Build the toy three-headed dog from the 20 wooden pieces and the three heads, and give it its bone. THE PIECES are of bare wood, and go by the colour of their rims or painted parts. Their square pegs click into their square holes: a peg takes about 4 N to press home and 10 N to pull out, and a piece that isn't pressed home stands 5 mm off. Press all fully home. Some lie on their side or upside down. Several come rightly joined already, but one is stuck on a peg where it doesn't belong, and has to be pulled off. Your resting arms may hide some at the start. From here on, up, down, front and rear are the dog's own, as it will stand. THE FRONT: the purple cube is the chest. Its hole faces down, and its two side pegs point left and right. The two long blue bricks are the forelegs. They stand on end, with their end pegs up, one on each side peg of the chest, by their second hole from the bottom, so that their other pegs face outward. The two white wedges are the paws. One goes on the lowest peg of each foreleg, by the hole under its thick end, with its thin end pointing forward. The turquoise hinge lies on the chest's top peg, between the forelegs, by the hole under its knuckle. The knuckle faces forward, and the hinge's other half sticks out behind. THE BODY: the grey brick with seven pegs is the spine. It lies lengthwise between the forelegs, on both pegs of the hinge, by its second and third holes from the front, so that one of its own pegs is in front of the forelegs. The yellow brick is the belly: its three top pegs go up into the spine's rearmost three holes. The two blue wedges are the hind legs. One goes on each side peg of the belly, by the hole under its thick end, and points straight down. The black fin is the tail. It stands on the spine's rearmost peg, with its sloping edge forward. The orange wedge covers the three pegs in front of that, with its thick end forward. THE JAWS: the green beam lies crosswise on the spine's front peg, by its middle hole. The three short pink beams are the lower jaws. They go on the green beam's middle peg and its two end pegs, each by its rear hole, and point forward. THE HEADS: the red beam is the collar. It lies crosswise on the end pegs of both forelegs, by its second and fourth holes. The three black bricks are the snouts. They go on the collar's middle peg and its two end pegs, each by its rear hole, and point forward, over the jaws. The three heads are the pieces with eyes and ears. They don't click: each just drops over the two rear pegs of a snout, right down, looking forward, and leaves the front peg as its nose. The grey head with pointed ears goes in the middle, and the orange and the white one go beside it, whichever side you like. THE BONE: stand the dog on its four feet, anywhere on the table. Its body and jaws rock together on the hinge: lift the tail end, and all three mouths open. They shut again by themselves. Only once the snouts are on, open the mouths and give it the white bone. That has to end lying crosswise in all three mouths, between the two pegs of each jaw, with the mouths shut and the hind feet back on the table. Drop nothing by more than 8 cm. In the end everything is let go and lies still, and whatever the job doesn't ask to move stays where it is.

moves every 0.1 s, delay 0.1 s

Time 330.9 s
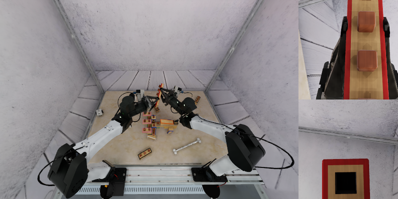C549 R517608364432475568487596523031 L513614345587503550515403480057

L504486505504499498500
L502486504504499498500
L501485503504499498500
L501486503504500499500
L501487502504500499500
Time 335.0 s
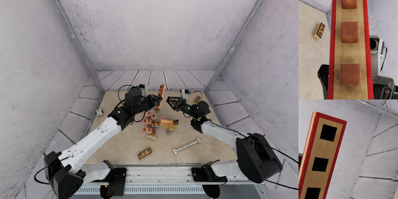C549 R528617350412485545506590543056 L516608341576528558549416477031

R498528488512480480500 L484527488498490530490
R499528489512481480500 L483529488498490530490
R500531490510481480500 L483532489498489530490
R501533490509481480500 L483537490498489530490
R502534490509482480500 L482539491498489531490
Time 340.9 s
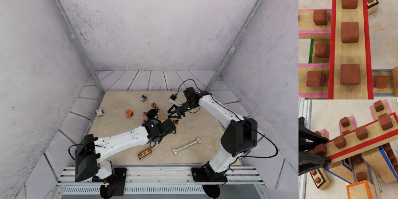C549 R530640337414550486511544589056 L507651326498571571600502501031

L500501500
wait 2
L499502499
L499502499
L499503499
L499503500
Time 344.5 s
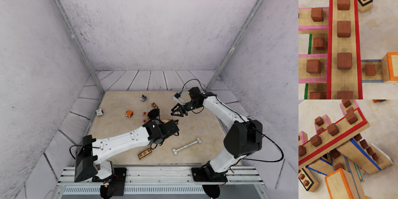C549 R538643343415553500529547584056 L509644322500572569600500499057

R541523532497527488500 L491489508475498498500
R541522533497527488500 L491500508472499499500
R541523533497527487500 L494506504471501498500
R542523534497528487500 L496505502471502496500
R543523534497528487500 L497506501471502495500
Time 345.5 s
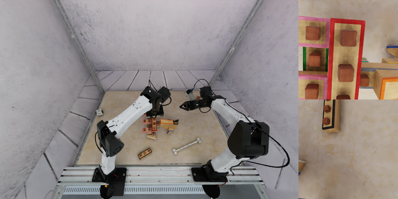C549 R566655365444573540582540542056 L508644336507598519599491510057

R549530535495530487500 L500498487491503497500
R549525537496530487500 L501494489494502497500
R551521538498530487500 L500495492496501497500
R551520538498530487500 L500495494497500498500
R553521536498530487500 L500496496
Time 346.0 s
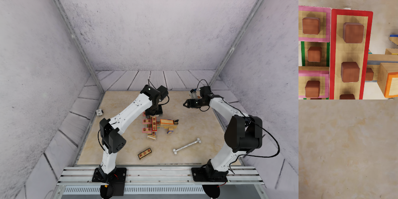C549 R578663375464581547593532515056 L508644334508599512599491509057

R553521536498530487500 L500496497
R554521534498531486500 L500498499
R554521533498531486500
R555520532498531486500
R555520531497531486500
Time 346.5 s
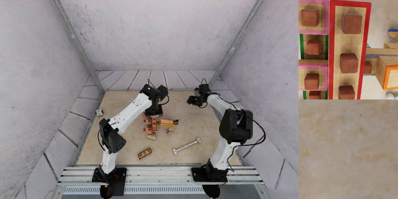C549 R592669386489586551596521485056 L508643333509599511599490508057

R545516520498524489500
R542517514497523489500
R540517510496521490500
R540517514496521490500
R534516508496517491500
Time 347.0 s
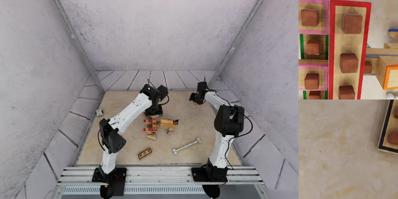C549 R602672396509586550591513462056 L508643333509599511599490508057

R532517503495515492500
R530515501496514492500
R529514504497514492500
R528514502496513492500
R527514502496512493500
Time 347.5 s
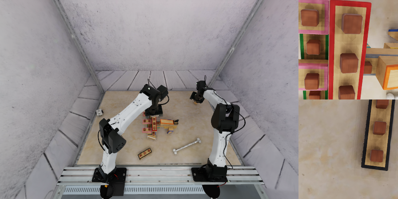C549 R608674400518587547586509450056 L508643333509599511599490508057

R526514501496511493500
R526514500496511493500
R526515500496511493500
R523514498497509493500
R521513496497507493500
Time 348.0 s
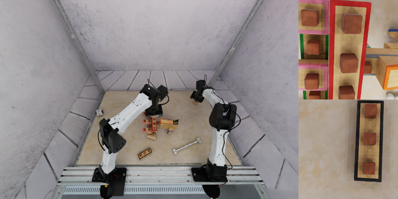C549 R611676402523587544583506444056 L508643333509599511599490508057

R519511495497506494500
R518511496497506494500
R518511496497506494500
R518511496497506494500
R516510497498505495500
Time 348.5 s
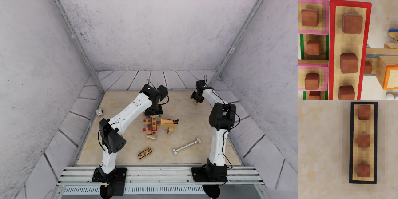C549 R612677401525587542582504442056 L508643333509599511599490509057

R511506498499503496500
R506502499
hold
hold
R498501501
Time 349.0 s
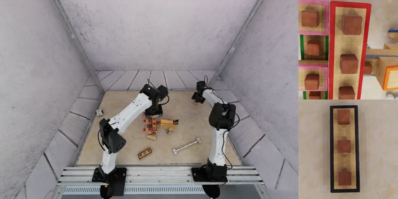C549 R616678401531586540579500439056 L508643333509599511599490509057

R498501501
hold
R498500500
R498500500
hold
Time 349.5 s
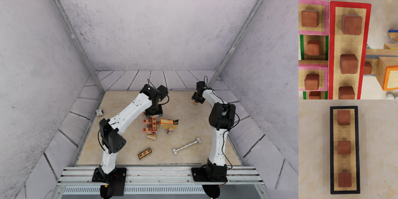C549 R616679401531586540579500439056 L508643333509599511599490509057

R498499500
R498499500
R502509506 L500500500500500500460
R507519511 L500500500500500500460
R509526515 L501506498500501500462
R510528515 L502512496500501500482
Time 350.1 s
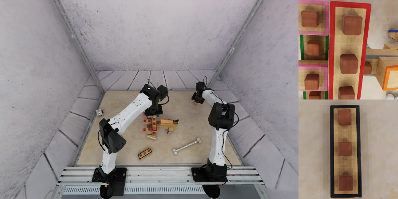C549 R616682402531586540579500439056 L508643333509599511599490509011

R511522514 L501516496
R510514515 L500511496
R507505514503499501500 L499513495498501501500
R505500511 L497522493495501504500
R503498507 L496526491493501506500
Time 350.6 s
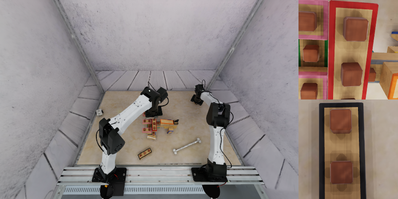C549 R619691405531587539579499439056 L508647333509599511599490509000

R502498505 L496525491493501506500
R503499504 L497523492494501505500
R503499504 L497522492494501505500
R503500504 L497520492494501504500
R502501502 L499514494496501503500
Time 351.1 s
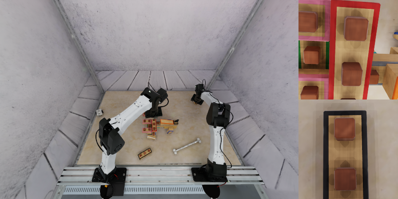C549 R620690406530586540580500440056 L507648333508599511599491509000

L500509495497501501500
L501505496498501500500
L501503496499501500500
L502500497500501499500
L502500497
L501497497
L501494496
L501491496
L502492497
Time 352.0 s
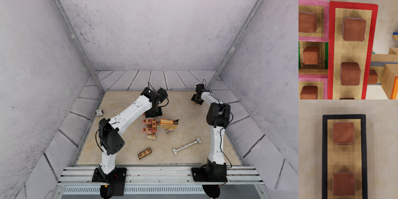C549 R620691406530587540580501440056 L508648334509599512599490509000

L500496495
L499501494
L499502494497501501500
L499502494
L499501494
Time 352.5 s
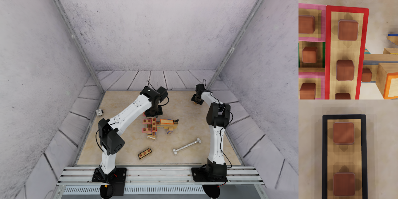C549 R620691406530587540580501440056 L508646334510599513599489508000

L500501495
L500501496
L501501497
L501501498
hold
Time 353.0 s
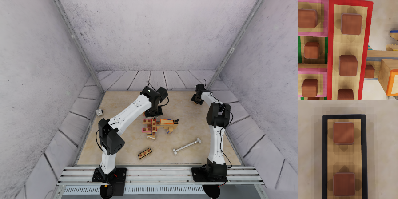C549 R620691406530587540580501440056 L508646333510599511599489508000

hold
hold
hold
R499500500500500500460 L500501500500500501540
R500500500500500500460 L500501500500500501540
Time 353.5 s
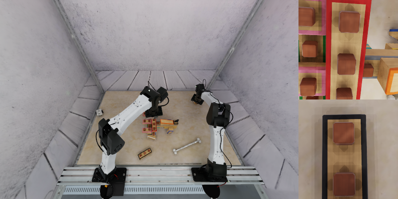C549 R620691406530587540580501440037 L508646332510599511599489508015

R500500500500500500463 L500500500500500501540
R500500500500500500470 L499500501501500500518
R500500500500500500470 L499499501501499500510
R500500500500500500470
hold
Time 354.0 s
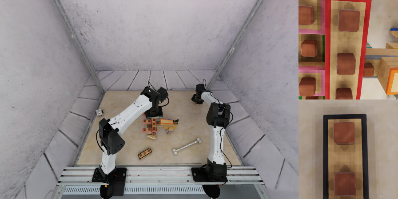C549 R620691406530587540580501440031 L508646332510599510599490508056

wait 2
R496486499 L496482492503506499500
R493473499500498500490 L492465483506512499500
R485462495500493500490 L488463476507516498500
R479454490500489499490 L486465472509519497500
R473450486500486500490 L485474474509518497500
R465444483502482500490 L486488475509519498500
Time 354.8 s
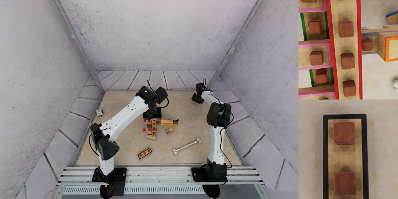C549 R618687405528588539582499443031 L505638325513598514599488494056

R462444483503479500490 L489496478509520498500
R465453484503481500490 L493498482509519497500
R465458485503480500490 L494498483510520495500
R463462483503479500490 L495500483511521494500
R467465484503480500490 L496502484510519495500
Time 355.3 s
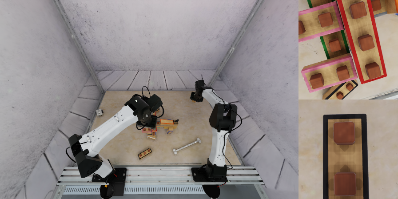C549 R606675399519588544593499463031 L499639314516597517595489472056

R464461485504479501490 L498504483511520494500
R462458486505478501490 L498509483511521494500
R465462486505480501490 L498509484510519495500
R463463483504479501490 L499512484510519494500
R461464480503478501490 L500516483511520493500
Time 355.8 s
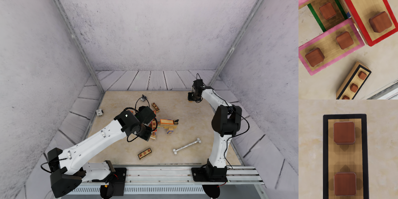C549 R593667394508588547599499486031 L493645304522595520586490451056

R467467480503481501490 L499516485510518494500
R466468478502480501490 L500517485510519493500
R466469477502480501490 L503519487511519492500
R467470477501480501490 L502523484510519493500
R466471476501480502490 L503525484509519493500
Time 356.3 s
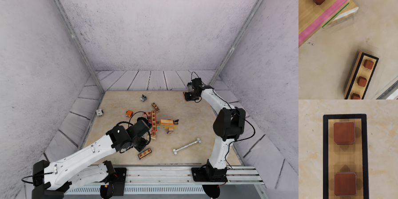C549 R582660389497587549600499509031 L488657296529593522574493433056

R466472476501480502490 L505525486509518492500
R466471476502480502490 L504528486509518492500
R473474479502485502490 L507517491508514492500
R473474479502485502490 L509517492507513492500
R473475478501484502490 L510520493507513492500
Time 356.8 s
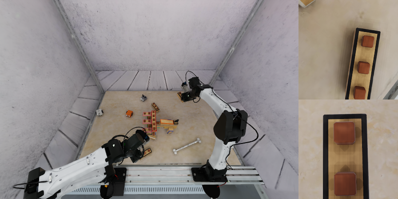C549 R571655384486587547596499529031 L484671288534591523560497420056

R469474476501482502490 L506530489507514493500
R474473479502485502490 L507521492506511493500
R469468478503482502490 L511505498505508492500
R465463476504479503490 L515493504504505492500
R468464478504481503490 L514491504503504493500
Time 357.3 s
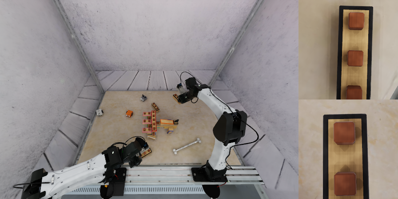C549 R561654379479589541589500546031 L483681284538590522550500414056

R464465475504479503490 L511493502502503494500
R462466473503478503490 L509494501501503495500
R468469476503481503490 L508494501501502495500
R465469474503479504490 L507495500501502496500
R464472471502478503490 L505496500501501497500
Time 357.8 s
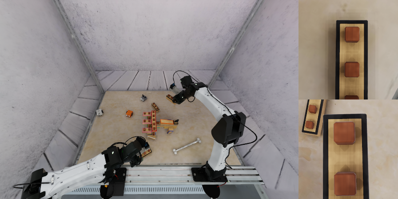C549 R548648374469588536575499566031 L485680285542588523548500413056

R470474474501481503490 L503498500
R465474472501479503490
R463477471500477503490
R470483475499481503490
R466489473498479502490
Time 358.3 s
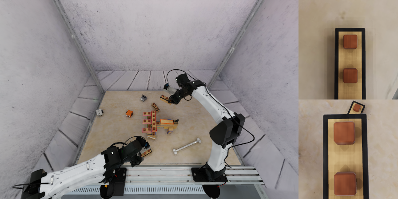C549 R536641367461587531558497582031 L486679285544586524548500412056

R465493470496477501490
R471493474497481501490
R467492471497479502490
R466491469496477502490
R472491474497481502490
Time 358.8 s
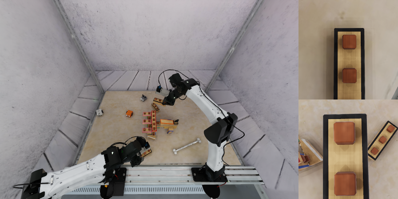C549 R524639361455587521537497593031 L486679285544586524548500412056

R471494472496480502490
R475496469495481501490
R474494472496482501490
R480496474496486502490
R486501476495488501490
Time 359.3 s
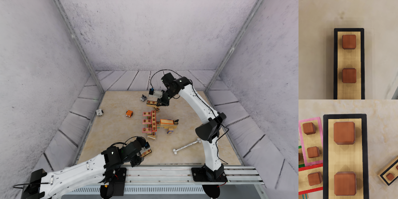C549 R512637356452587512516496599031 L486679285544586524548500412056

R491504479495490501490
R491505482495491502490
R489505483496492502490
R489505483496493502490
R489505485496493502490
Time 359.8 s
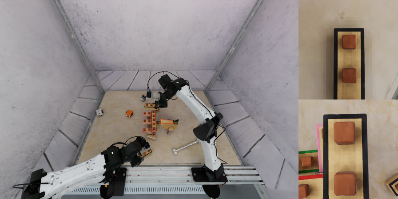C549 R509639353452587506507497600031 L486679285544586524548500412056

R489504486497493503490
R489504487497493503490
R491503488497495503490
R493499489497496503490
R494498490497497503490
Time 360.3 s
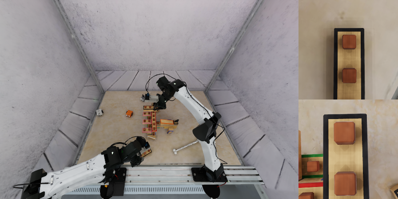C549 R507642351452588504503497600031 L486679285544586524548499412056

R495497490497497503490
R495497490497497503490
R496497490497497503490
R496497491497498502490
R498497493498498502490
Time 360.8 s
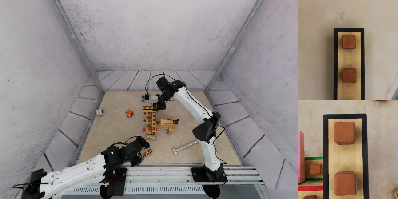C549 R506642350451587501501499600031 L486679285544586524548499412056

R500496495
R501497497
R502497498
R502496499
R502496499
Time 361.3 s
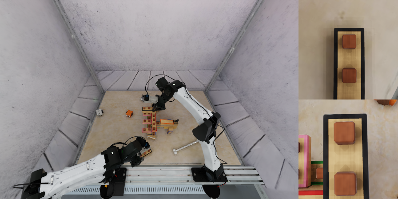C549 R505642349450586499499500600031 L486679285544587524548499412056

R502496499
R502496500
R501496500
R501496500
R501496500
R501496500
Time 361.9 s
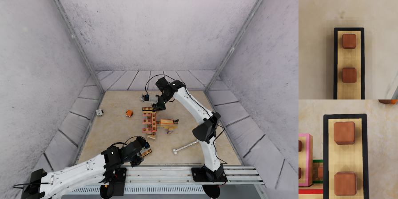C549 R505642349450587499499501600031 L486679285544587524548499412056

R501497501
hold
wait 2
R500502501501501499490
R500504502
R501505502
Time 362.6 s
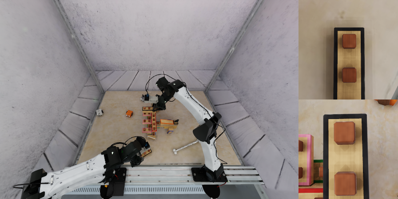C549 R505641348450586499499500600031 L486679285544587524548499412056

R500506503
R500504504
R499503505
R499501505
R499502504
